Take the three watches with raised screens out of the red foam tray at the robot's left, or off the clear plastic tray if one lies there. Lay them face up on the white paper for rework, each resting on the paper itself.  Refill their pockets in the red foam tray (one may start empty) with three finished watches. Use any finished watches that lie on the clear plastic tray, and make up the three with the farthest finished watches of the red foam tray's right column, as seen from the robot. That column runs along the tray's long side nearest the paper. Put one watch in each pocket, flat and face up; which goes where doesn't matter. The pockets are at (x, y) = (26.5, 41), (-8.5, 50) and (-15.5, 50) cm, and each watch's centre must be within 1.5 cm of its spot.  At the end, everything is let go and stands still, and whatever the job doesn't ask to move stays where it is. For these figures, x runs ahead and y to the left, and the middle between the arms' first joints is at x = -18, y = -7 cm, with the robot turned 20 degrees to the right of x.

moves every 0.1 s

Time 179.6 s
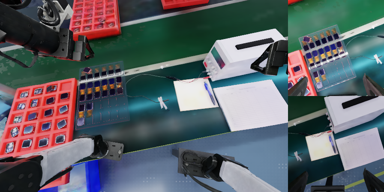C567 R578564294508588546599499485092 L444566316509589545598499482092

L496500498502497500460
L492500496503494501460
L475509497503482501478
L458515499503471501495
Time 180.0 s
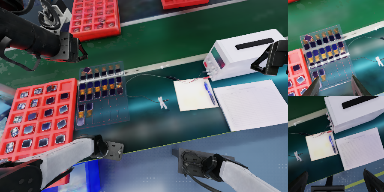C567 R578564294508588546599499485092 L440569316505588547600499490050

L442531502499461500500
L435542505496455500500
L432548504496452499500
L432550503497451499500
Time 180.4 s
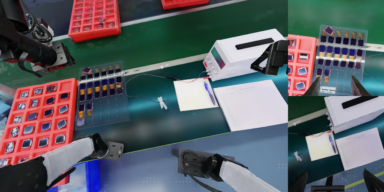C567 R578564294508588546599499485092 L420583318485589542594499534049

L431552500497450499500
L432553499498450500500
L430548501500450500500
L429543503501449500500
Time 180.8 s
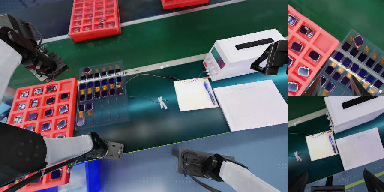C567 R578564294508588546599499485092 L398601320468591528565499576049

L428540502501449500500
L428539502501449501500
L430529504502450502500
L433523503502451503500
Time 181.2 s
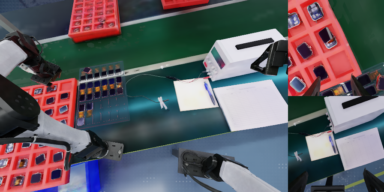C567 R578564294508588546599499485092 L377617321463593505521503598049

L443514501502458504500
L452509501503465504500
L467501501503476505500
L477498502503484505500
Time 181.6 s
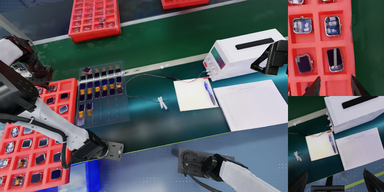C567 R578564294508588546599499485092 L364623321462592494489502599049

L487500500501490504500
L490505500501494503500
L492506499500496503500
L493505498499497502500
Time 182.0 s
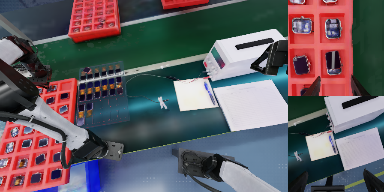C567 R578564294508588546599499485092 L363623322461592493484500599049

L494505496498497502500
L495505496498497502500
L495504496499498502500
L495503496
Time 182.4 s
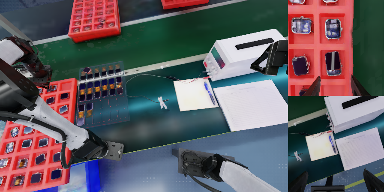C567 R578564294508588546599499485092 L363624322461592493483500599049

L495503496
L496502496
L497502497
L498502498
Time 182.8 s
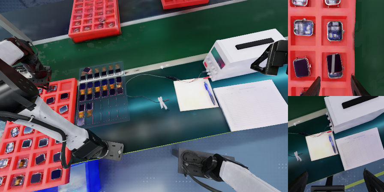C567 R578564294508588546599499485092 L362624321460591492482501598049

hold
hold
hold
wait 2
L502503501500499500491
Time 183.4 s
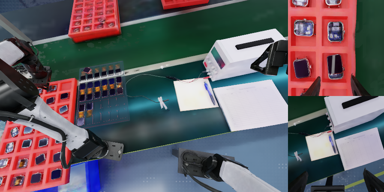C567 R578564294508588546599499485092 L361625321460591491482501598046

L503506501499498500491
L504508502499497499495
L504509502500497500500
L504505503
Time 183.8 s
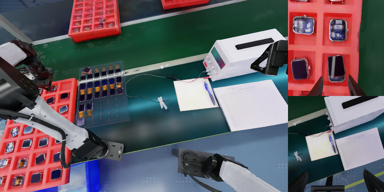C567 R578564294508588546599499485092 L361627320461591489478502598040

L503502502
L503500503
L503500503
L503500503
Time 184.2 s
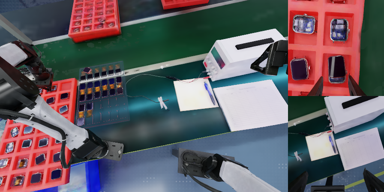C567 R578564294508588546599499485092 L362628320460591489477502597040

L503500503
L503500503
L502500503
L502500503
L501501501
hold
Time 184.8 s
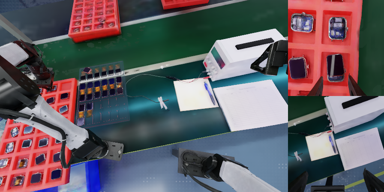C567 R578564294508588546599499485092 L362628321460591490478501597040

hold
L500504500
L501507499
L501510498
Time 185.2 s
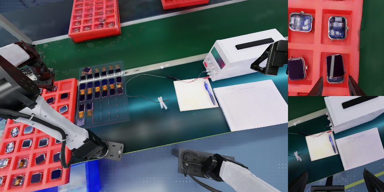C567 R578564294508588546599499485092 L362629321460591490478501597040

L501511498
L501511499
L501511499
L501509500
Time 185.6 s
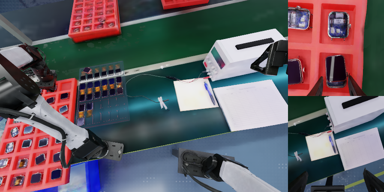C567 R578564294508588546599499485092 L362633320460591490478501597040

L500507500
L500504500
L500502500
hold
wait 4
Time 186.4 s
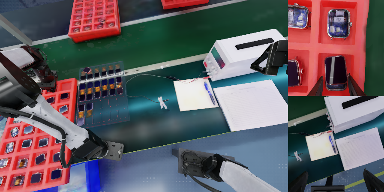C567 R578564294508588546599499485092 L362634320460591489478502597040

L500500500500500499487
L500500500500500499487
L500500500500500499491
L500500500500500499492
L500500501500500500492
L498485503502500501490
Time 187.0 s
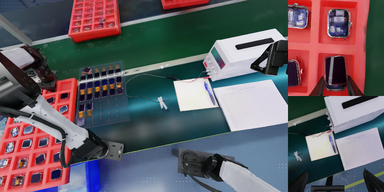C567 R578564294508588546599499485092 L362634320460591489478502597036

L497469505503500502490
L495459506504500503490
L494452508506500504490
L502455504505502503490
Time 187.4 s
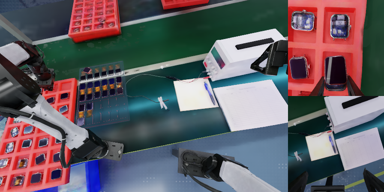C567 R578564294508588546599499485092 L363629320462592487478505597036

L510458500504505503490
L530464500506515504490
L549472501507525504490
L568480496505535502490
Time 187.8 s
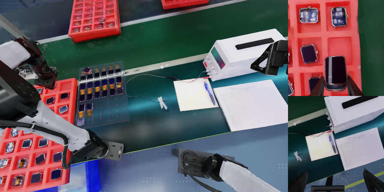C567 R578564294508588546599499485092 L374622319459591495492502600036

L577485494503540501490
L581488491502542500490
L581489492502543501490
L581491492502543500490
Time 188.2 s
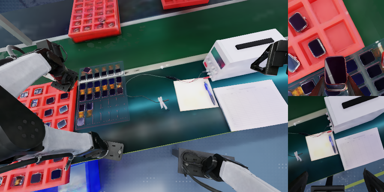C567 R578564294508588546599499485092 L401621315461591513535501594036

L580492492503543500490
L580494489502542500490
L580495487501542499490
L580496487501541499490
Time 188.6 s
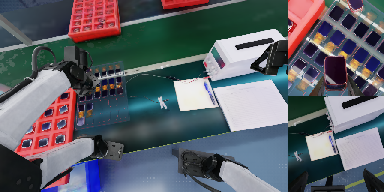C567 R578564294508588546599499485092 L429620312472591529574501567036

L579497487501541499490
L580496489502540499490
L580496490503539498490
L581495492503539498490
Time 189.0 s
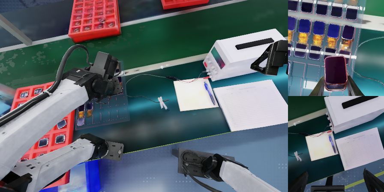C567 R578564294508588546599499485092 L456620309488591539596501527036

L582495494502539498490
L583495493502539498490
L585492494502539497490
L586492494503540496490
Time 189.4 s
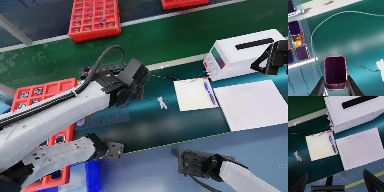C567 R578564294508588546599499485092 L483621306505592540599501485036

L586495493503541496490
L586500491502542497490
L587503489501543498490
L588500489501543497490
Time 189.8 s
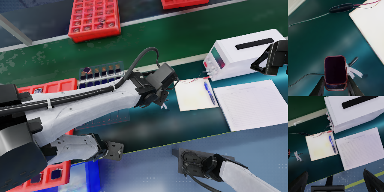C567 R578564294508588546599499485092 L510625304521592534584502445036

L588496488501544497490
L587492487501545496490
L586490485500545497490
L582489484500545497490
